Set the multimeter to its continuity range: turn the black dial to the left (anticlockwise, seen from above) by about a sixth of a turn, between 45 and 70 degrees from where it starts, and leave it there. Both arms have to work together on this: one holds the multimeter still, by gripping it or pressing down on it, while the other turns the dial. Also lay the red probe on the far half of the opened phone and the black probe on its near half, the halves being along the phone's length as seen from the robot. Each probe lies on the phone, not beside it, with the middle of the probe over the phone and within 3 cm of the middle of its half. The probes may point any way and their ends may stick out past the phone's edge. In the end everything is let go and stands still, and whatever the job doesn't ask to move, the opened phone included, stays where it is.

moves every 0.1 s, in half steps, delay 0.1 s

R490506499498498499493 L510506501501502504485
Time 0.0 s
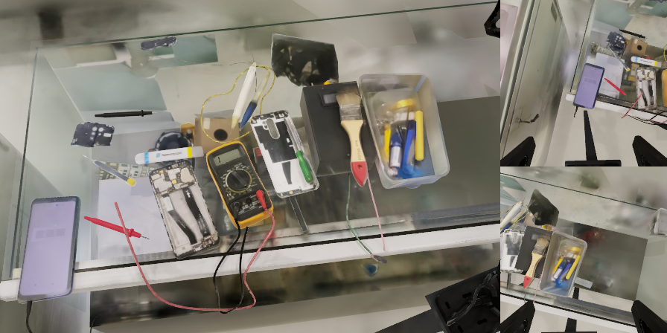C565 R582607350483588545594499535095 L418610287487590541594497534095

R479512494496498499493 L523510502500504506485
R455526490493494495488 L545518504501506515477
R437538486489494494491 L563518508506508524484
R450532491493498495495 L549508507509504522492
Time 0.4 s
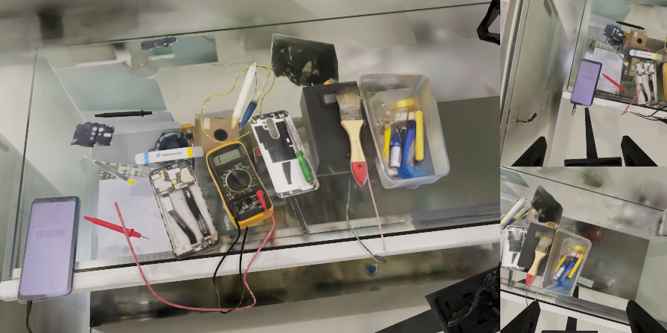C565 R576610348483589542591499541080 L426615287488591539596501527065

R451532495493502495492 L541508510510500525485
R448534496491502495492 L539510516511498527485
R432542493489498494500 L558524516508500531492
R451534495491500497500 L534510512511496523500
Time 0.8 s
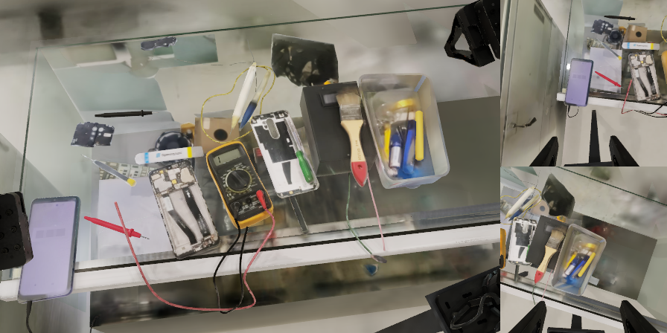C565 R566615346483592536589498546072 L438620287481589541598512518050

R453534494493502495492 L529506513513492524485
R448534492493502495492 L533508514514492526485
R430542488492498493500 L559518515513500530492
R448534492491500495500 L536510511513496522500
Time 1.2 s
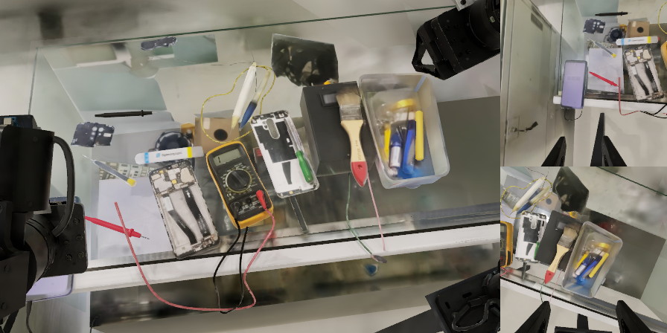C565 R556620344484594531587498549065 L448624288474586543596523512036

R451536495491502495492 L529510513513492522484
R448534492491502495492 L537512515514492526484
R432540488490498492495 L560522517511500529492
R446530491493498495500 L541518515511496523500
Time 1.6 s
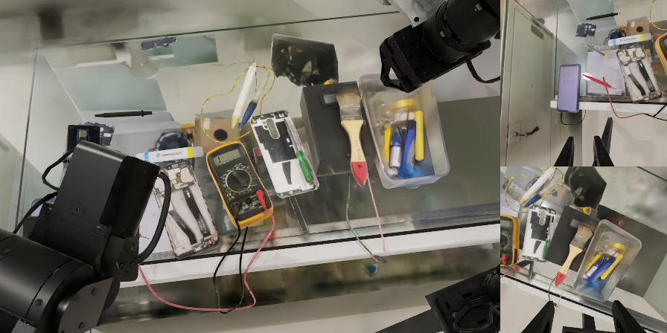C565 R545628342488596523585498553057 L459629289466582546593535507020

R447526494495500496492 L534514512513494524487
R444522495496500499492 L540514512515496524487
R429530490493498495500 L559520513513502528494
R443524492495498496500 L539516510509500522500
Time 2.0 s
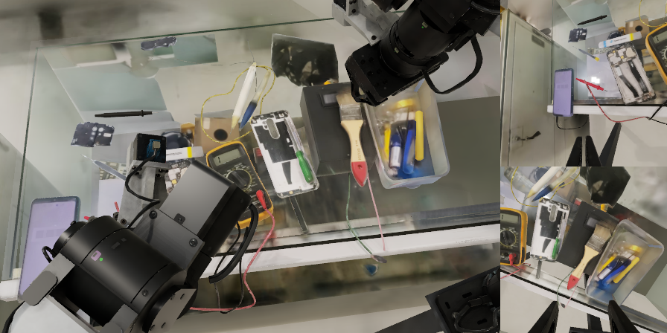C565 R538633340489597520583498555049 L468632291460577550590543505005

R443526492493498495492 L536514511510498525495
R441524492493498495492 L543512511512500526495
R426530486491496495500 L561518513511504529500
R448526486491498495500 L545506512511502523500
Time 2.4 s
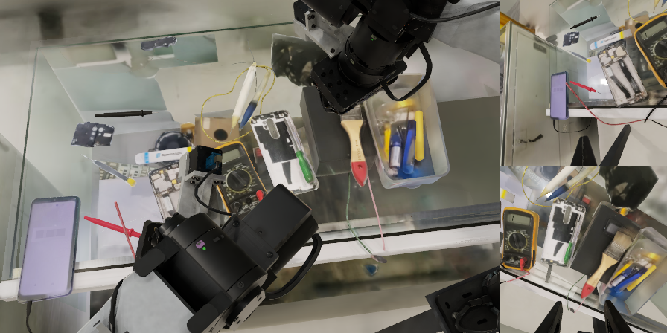C565 R527638339491598516581498558042 L477639292454572551585553501000

R450530484489498494492 L542500519514502520500
R445528482489498496492 L544500524513504522500
R428534481487494493500 L562508529512508526500
R449530477487494493500 L545506522511506523500
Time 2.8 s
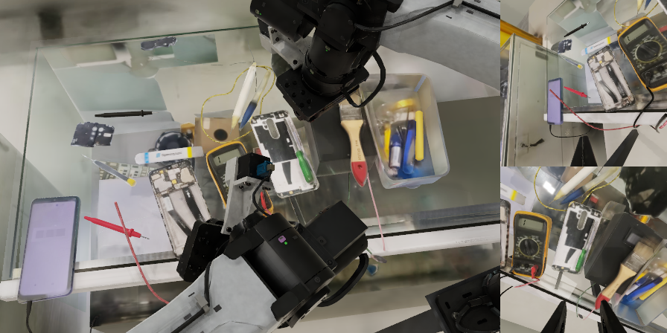C565 R517643338493599513580498561034 L487643295449567554580560500000

R454532475486496491494 L542506526511506523500
R454532475486496491494 L544504531511506523500
R437536475486494493500 L562510539510510527500
R456534474488496492500 L545506529509508522500
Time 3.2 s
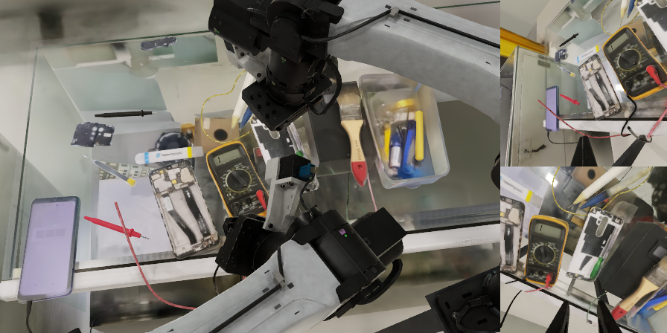C565 R507648337494599509577499564029 L496648299446562557574567498000

R465542466486496491500 L534512529509508522500
R467546463487498489500 L533514533509508522500
R460546464488498492500 L537518539509508522500
R465554460488498492500 L528536542506508524500
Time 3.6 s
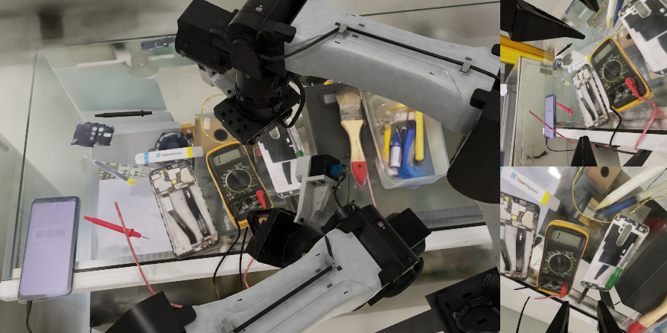C565 R499655333496600504575500566029 L502653304443557559569572497000

R480552461490500492500 L514540539506508519500
R485542469493500495500 L507534539507508517500
R494536476495502496500 L500530536506508513500
R498534482496502494500 L489526532507506511500
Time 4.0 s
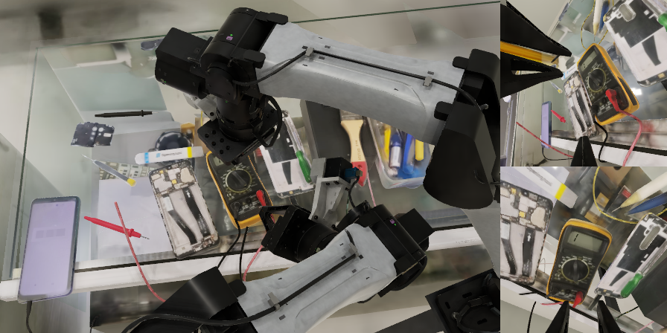C565 R496660329498600502574500567028 L505661308442554561565576495000

R503530486496502494500 L482524526505504510500
R503524486496502494500 L484520522505504510500
R505524485494502494500 L489514519505504510500
R505520485496502494500 L488512515505504510500
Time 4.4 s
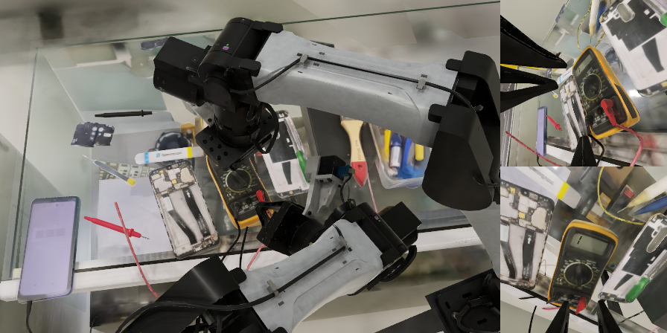C565 R495662328498600502574501567028 L503665311443554562566575495000

R507520487496500494500 L487512512502502511500
R509518486494500494500 L485514512502502511500
R508514488496500494500 L485514514502502511500
R508514488496500494500 L483514511502502513500
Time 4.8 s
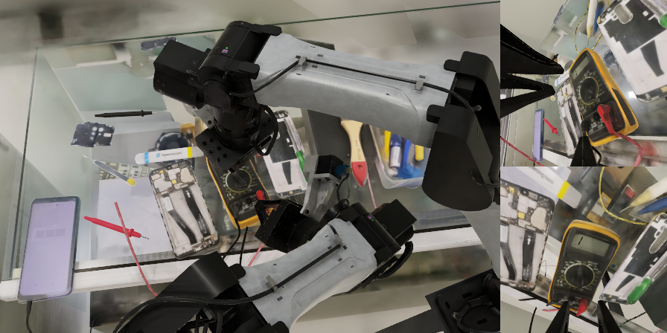C565 R495663328498600502574501567028 L503667312444554563566575495000

R508514488496500494500 L487508508502502513500
R506510489496500494500 L487504506502502511500
R503506492 L488500504502502511500
R502506494 L489498502502500513500
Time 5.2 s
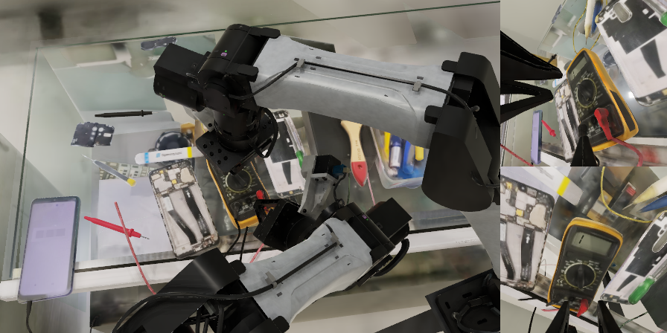C565 R495665327499600500574501567028 L503668313444554563566575495000

L488496504502500511500
R502496501 L488496504502500511500
R502494501 L490494503503500510500
R499494502 L493496502501500509500
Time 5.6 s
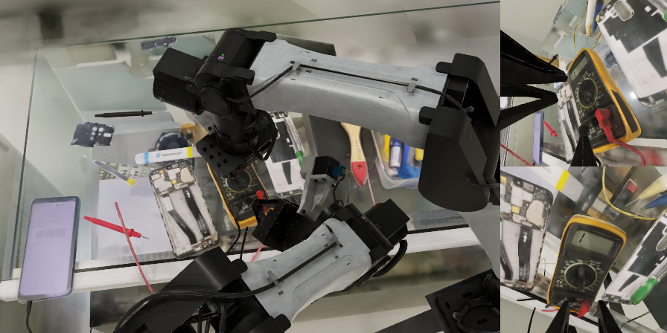C565 R496665327500600499574500567028 L502668313442551564564577496000

R499496502 L496498501
R499496502
L502496501
L504496501
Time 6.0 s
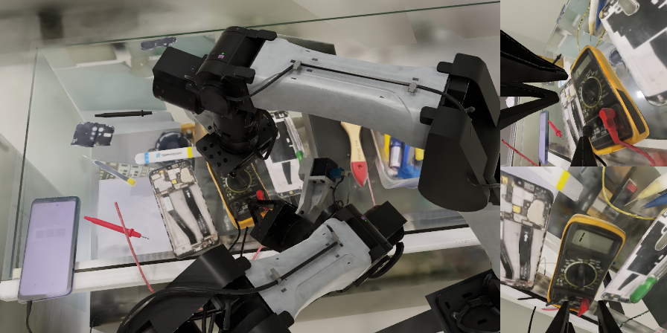C565 R496665327500600500574500567028 L501668313440549563560579495000

L504498501
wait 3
R498504499 L501508498
R498510499 L501514498
R496522499500502500500 L501528498
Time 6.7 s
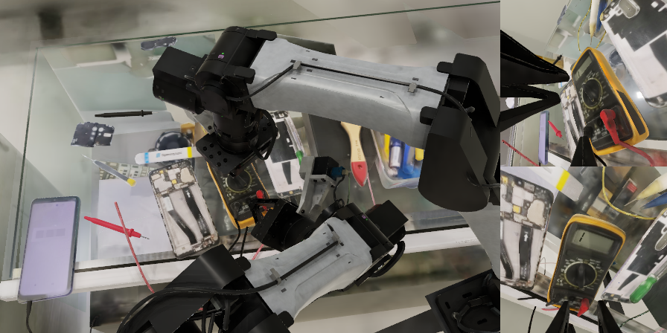C565 R496665327500600500574500567028 L501668313441549564561579495000

R494532498 L501542498
R495540496500504500500 L499548496
R493542495 L496546492
R492538497 L496534492
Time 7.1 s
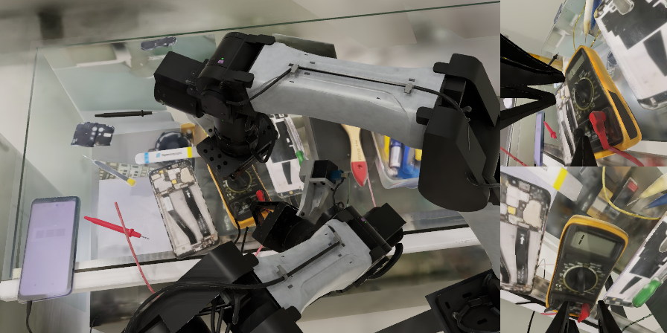C565 R496668327500600499575500566028 L501673313440549563561579495000

R492534499 L498526493
R494532500 L498524493
R496532499 L499526491
R497532497 L497528490
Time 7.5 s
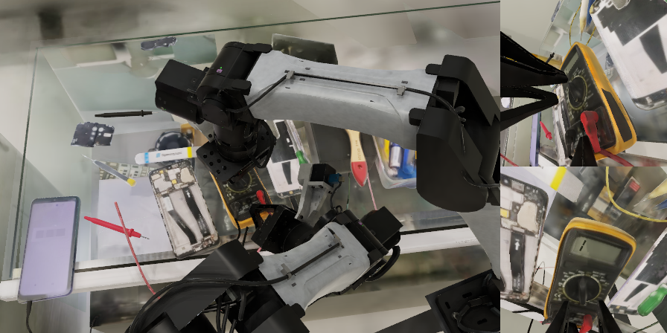C565 R495671327500600500576500566028 L501674313441549564561579497000

R496530499 L495530490
R497530497 L496532488
R497526497 L496532488
R497522497 L498530489
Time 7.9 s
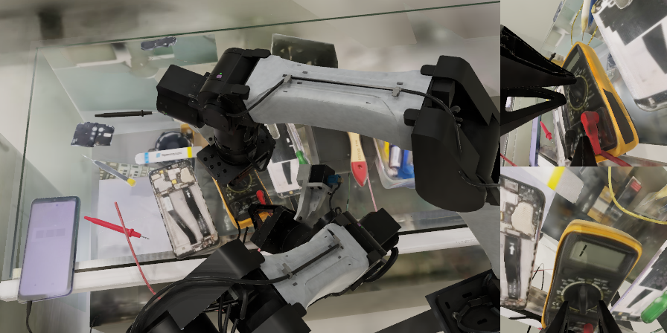C565 R495674327500600500576500565028 L501674313440548564561579498000

R497518497 L498530489494500498500
R499516497 L498530487494500498500
R499514496 L498530487494500498500
R499514496 L498530487492500497500
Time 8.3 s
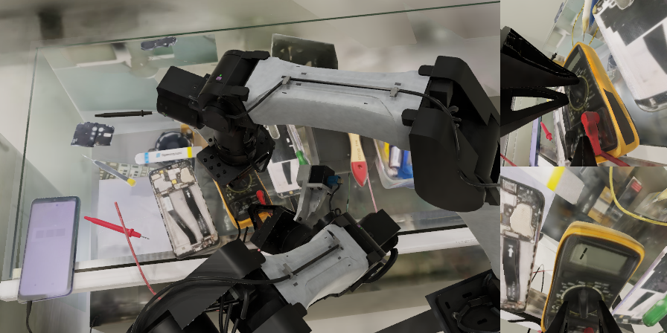C565 R495674327499600500576501565028 L500674313440546566560580499000

R501512496 L498528489491500497500
R501510498 L498528489491498497500
R501506498 L498526489488498498500
R503506499 L498526489488498498500
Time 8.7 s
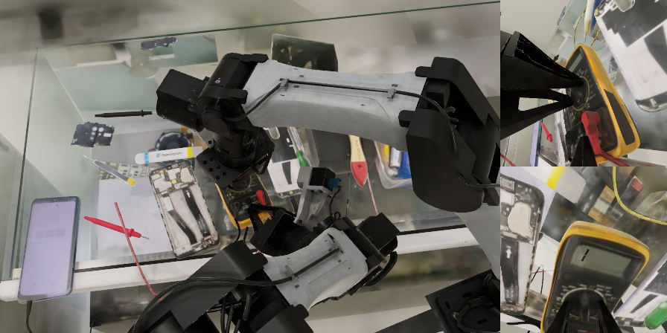C565 R495675326500600500576500565028 L500674313440545567560580500000

R503506499 L498526489489498496500
R503504497 L498526489489498496500
R503504499 L498526489489498496500
R503504499 L498526489486498497500
R503504499 L498526489486498497500
R503504499 L498526489487498495500
R503504499 L498526489489498496500
R503504499 L498526489489498496500
R503504499500500500472 L498530487487498495500
R503504499500500500472 L498532487487498495500
R503504499500484500490 L498532487487498495500
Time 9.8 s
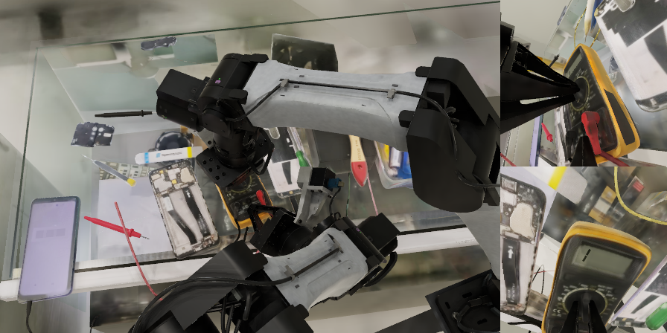C565 R495675327499600500576500565007 L500674313440544567560580500000

R503504497499468497495 L497532486486498497500
R503504497499452497495 L498532487486498497500
R503504497499444497495 L498532487486498497500
R501504498498440499495 L498532487487498495500
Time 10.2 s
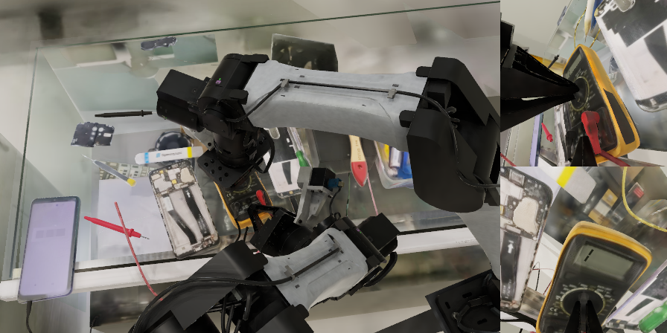C565 R495675326499600500565500576006 L500674313440544567559580500000

R501504498498438499495 L498532487487498495500
R501504498498436499495 L498532487487498495500
R501504498498436499495 L498532487487498495500
R502504501498436499495 L498532487487498495500
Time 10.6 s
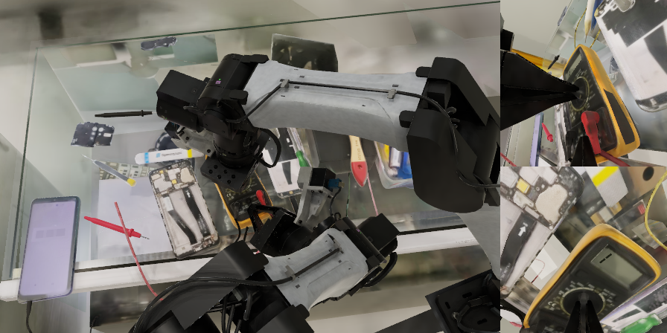C565 R495675326500600500539500592006 L500674313440544567559581500000

R502504501500436500495 L498532487487498495500
R502504501500436500495 L498532487487498495500
R502504501501436498495 L498532487487498495500
R504504499499434497495 L498532487487498495500
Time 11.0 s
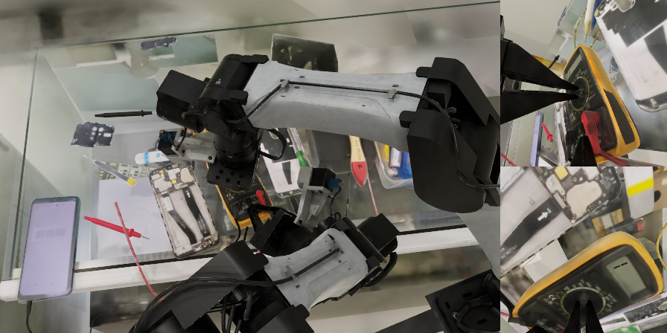C565 R494675326500600500515500599006 L500674313440544567559581500000

R504504501499434497495 L498532487487498495500
R504504501501452498495 L498532487487498495500
R501504503500468500495 L498532487487498495500
R501504503500482500495 L498532487487498495500
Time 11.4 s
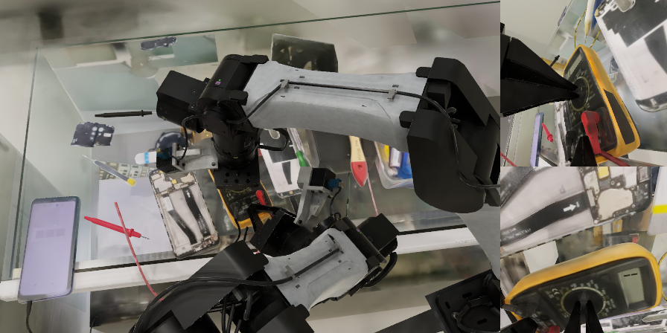C565 R494675326500600499492501600006 L500674313440544567559581500000

R503504503501488498495 L498532487487498495500
R504504501501492498495 L498532487487498495500
R504504501501494498495 L498532487487498495500
R503504503 L498532487487498495500
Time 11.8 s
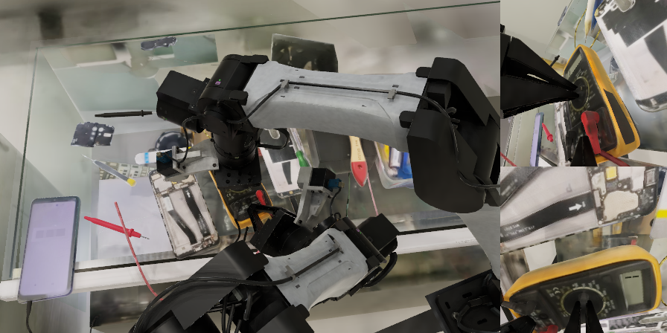C565 R494675326500600499489501599006 L500674313440544567559581500000

R504504501 L498532487487498495500
R504504501 L498532487487498495500
R504504501 L498532487487498495500
R504504501 L498532487487498495500
R504504501 L498532487487498495500
R504504501 L498532487487498495500
R504504501501494498523 L498532487487498495500
R504504501499494497523 L498532487487498495500
R504504501499494497518 L498532487487498495500
R506504496496496499500 L498532487487498495500
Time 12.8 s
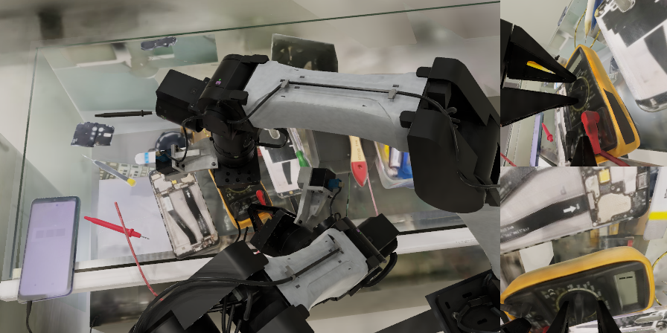C565 R494675327499600501489498599028 L500674313440544567559581500000

R506504496494496498500 L498532487487498495500
R506506494494496498500 L498532487487498495500
R506504494494496498500 L498532487487498495500
R506504496494496498500 L498532487487498495500
R506484494494496498500 L498532487487498495500
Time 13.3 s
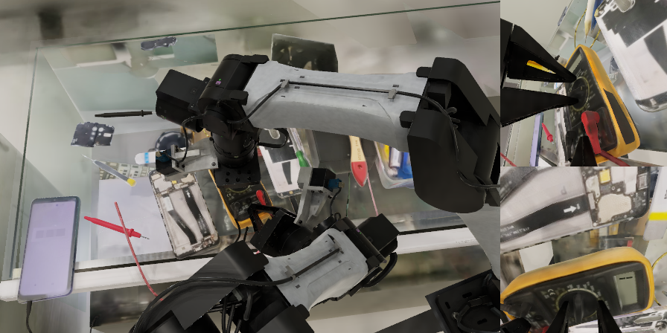C565 R494675327499600501488499599028 L500674313440544567559581500000

R506464494 L497532486487498495500
R506440496 L497532486487498495500
R501414498 L497532486487498495500
R494400504 L497532486485498495500
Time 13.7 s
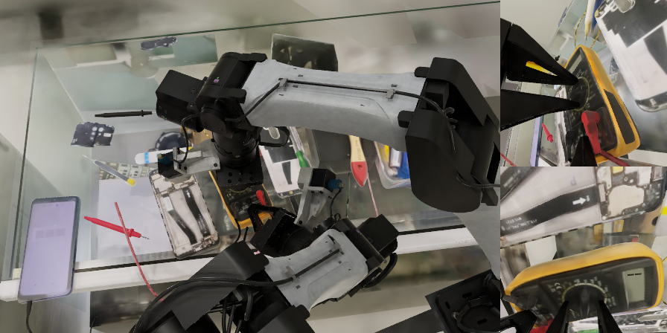C565 R495672326503600498487502599028 L500674313440543567559581501000

R497400503 L497532486485498495500
R504420501 L497532486485498495500
R506434500 L498532487485498495500
R509448510503504503500 L499512491485498495500
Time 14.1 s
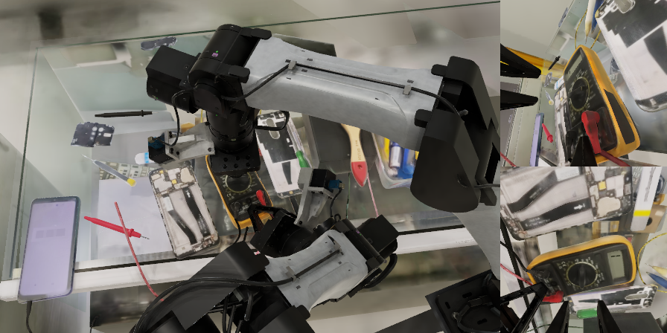C565 R494662326501600498487502599028 L500674313440543568559581501000

R511452523504510506500 L497494497485498495500
R514446550508520513500 L499466497485498495500
R519434573510532519500 L503436497486498493500
R516434567512530521500 L501436496487498493500
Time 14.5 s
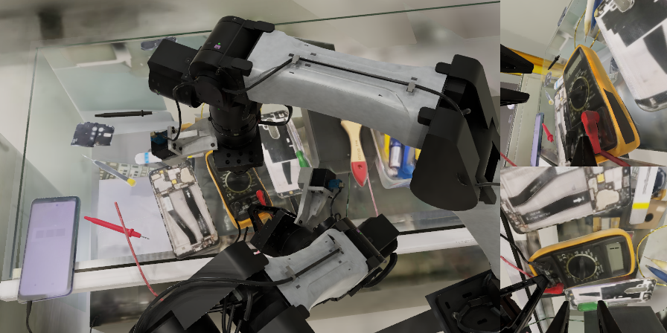C565 R497662329502600498492502600028 L501674313440546565560580498000

R519422571515532524500 L503414499493500495500
R522410569515532529500 L501392504
R516406563517530529500 L502388507
R529404561517530529500 L499388508505502498500
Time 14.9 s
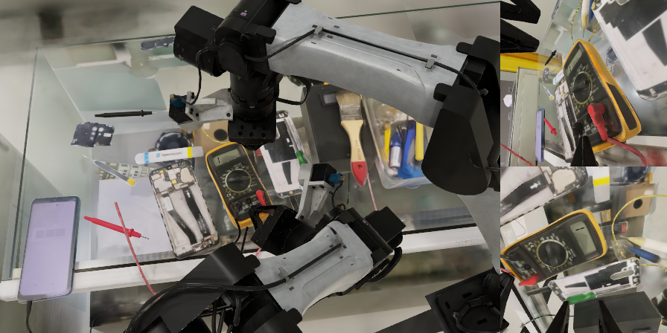C565 R502659339498600500506500600028 L501669312440551562561579494000

R545408559518530528500 L497398508506502500500
R551412552517528525500 L496406505
R556410552518526526500 L492416510505498498514
R558408551518524528500 L489422513506496494508
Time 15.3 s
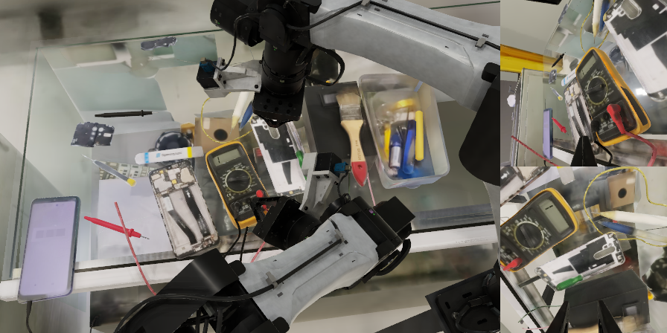C565 R512654345494600503520498598028 L501663312440551561561579493003

R564412546518524526500 L486428516508492490505
R540420538517518523500 L488432515508494490500
R540422538517516523500 L484430520509488486505
R547422540517518523500 L480428525509484482505
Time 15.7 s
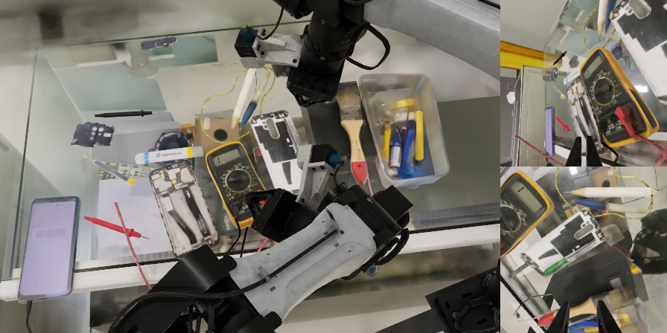C565 R522649351490599507530497595028 L500662313439554558563578494008

R564420540517520523500 L475426529508478477500
R549422536518516521500 L476434521509482482500
R549420536520514520500 L474436520507480481506
R550422537520514520500 L471436522506478479506
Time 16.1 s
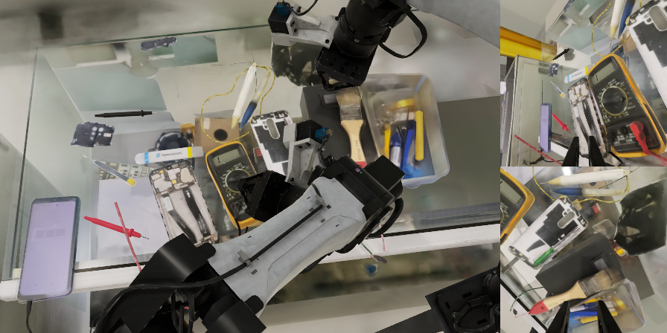C565 R532645355486599509540497592028 L497659317438559552570572502014

R556426535519514519500 L471434528506476477500
R555424537519514519500 L460434535503468473506
R542426530519510517500 L454438534499464472506
R521436518518504515500 L450444533498460470506
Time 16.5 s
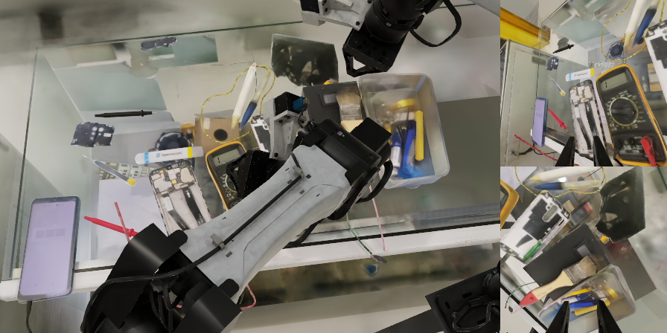C565 R541641359483598512548497588028 L493653323441568543579560514022

R509444512517500512500 L446452527496460469500
R501448509515498512500 L438464512494460470500
R499448508516500510500 L434468502494460468500
R499448508517500510500 L427474489494460468500
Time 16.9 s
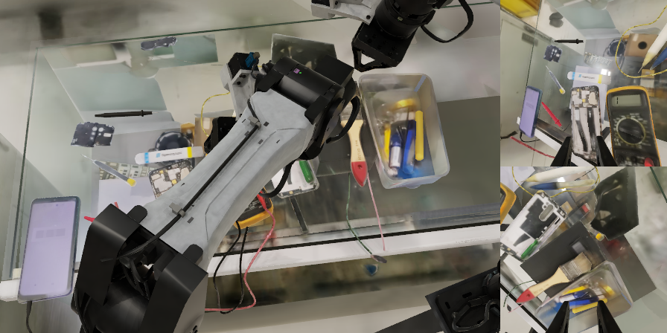C565 R542641359482598512547498588028 L484650328445579528583547531025

R499448508517500510500 L425476484495460466500
R499452508516500510500 L425470484498458463500
R499466508511500506500 L425464479500458464500
R499484510505502504500 L426456480505458463500
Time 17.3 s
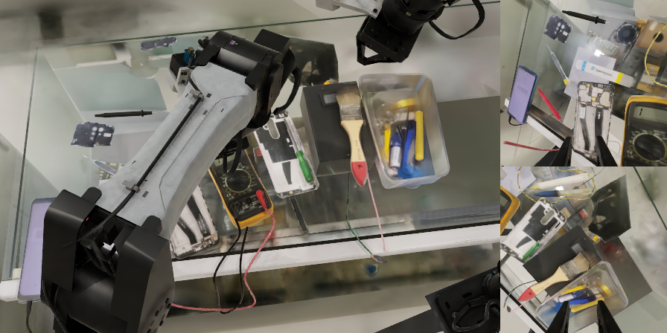C565 R542635359479596518547494588028 L472654328454588510580536548025

R497494509 L427452478505460463500
R498498506 L428454481505460462500
R499500504 L430458483507460462500
L430460481506460464500
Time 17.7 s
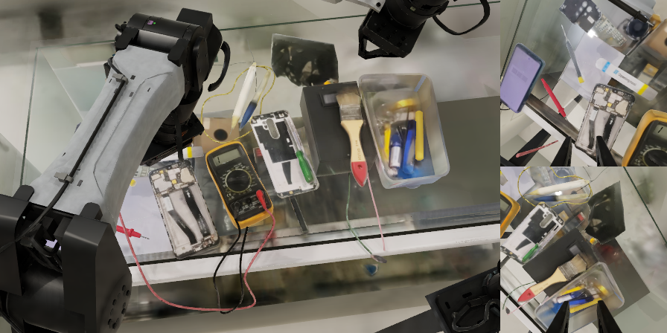C565 R542633360478596519548493588028 L459654326470595499572523566025

R499504502 L434460483506462464500
R499504502 L438462484506462464500
R499504502 L438464482506462464500
R500506500 L448476469506462464500
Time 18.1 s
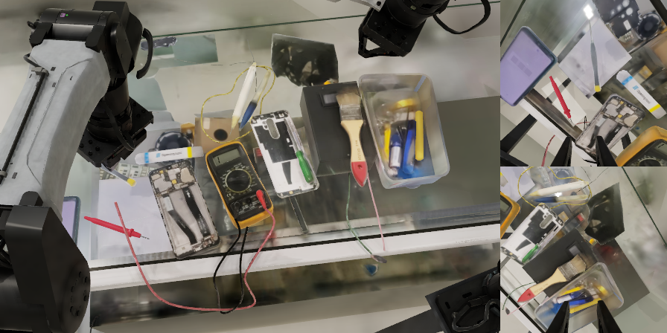C565 R542633361477595520548493588028 L447656324489599492558513581025

R500506500 L457490455506462466500
R500506500 L471504445507464469500
R500506500 L480504455512468472500
R500504500 L489498473514474479500
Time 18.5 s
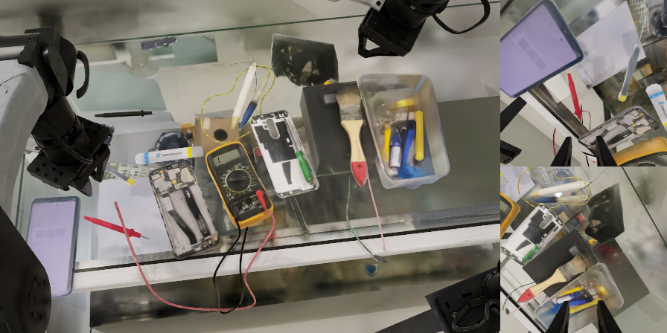C565 R542634361478596519548494588028 L440663314508599486541510591025

L495496490517482487500
L497494501518488492500
L497494501517492495500
L494486504516494497500
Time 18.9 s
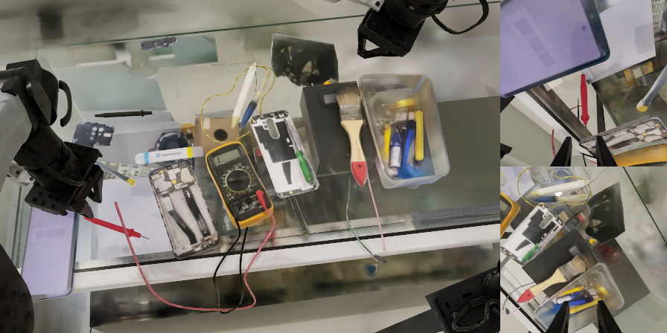C565 R542634361478596519548494588028 L440669310517598487534506594025

L490482505515494501500
L492472506514496503500
L492472506514498503500
L494472506514500503500
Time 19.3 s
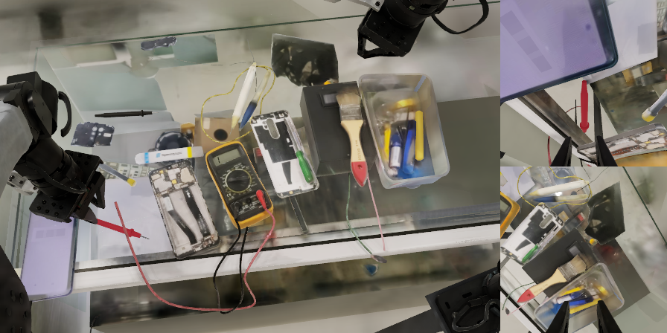C565 R542634361478596519548494588028 L440673310519597489532505595025

L494474504513500505500
L494476504513500505500
L494472506513500505500
L493466508511500504500
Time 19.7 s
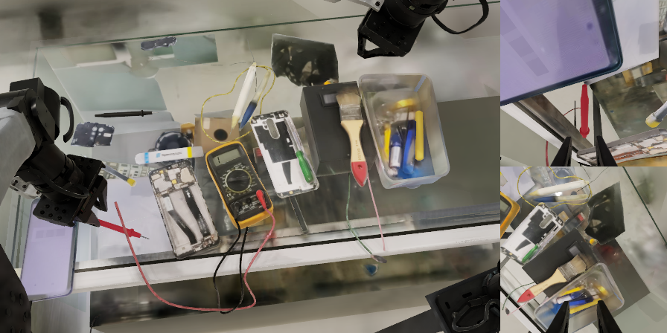C565 R542634361478596519548494588028 L441675309520597489531504595025

L492462510511500504500
L493460508511500506500
L491460507511500506500
L491460507511500506500
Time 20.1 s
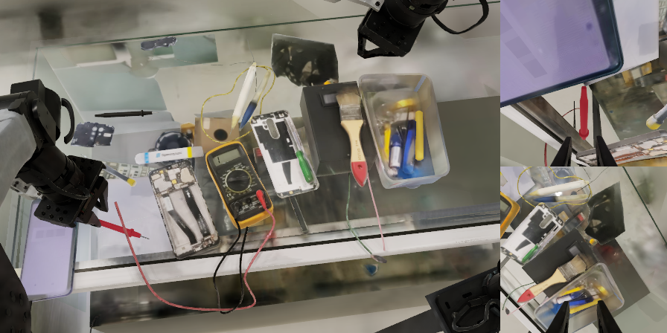C565 R542634361478596519548494588028 L441675310520598490531503595025

L492464506509500505500
L494474504507500505500
L496486501
L496496499
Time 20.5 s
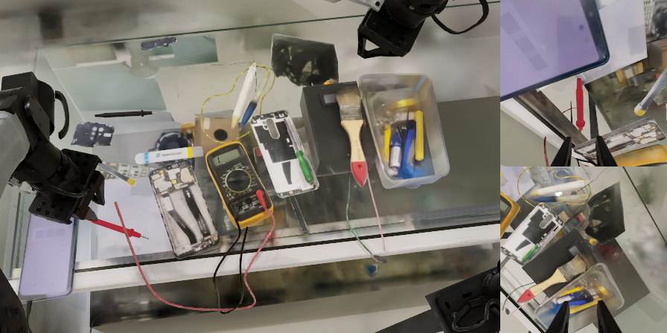C565 R542634361478596519548494588028 L441670311519598495531499595025

L496500499
L496500501
hold
hold
